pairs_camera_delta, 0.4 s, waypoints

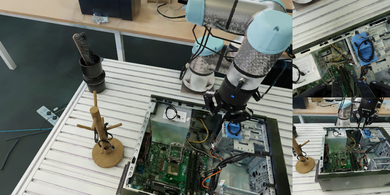R 213 67 602, -7 64 77, 82 47 -32, 22. Camera 742, 0 -64 -77

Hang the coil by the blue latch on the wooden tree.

position x=+86 y=-2 z=+10 rotation rx=-0.1 ry=-4.7 rz=-10.8 grip=-1
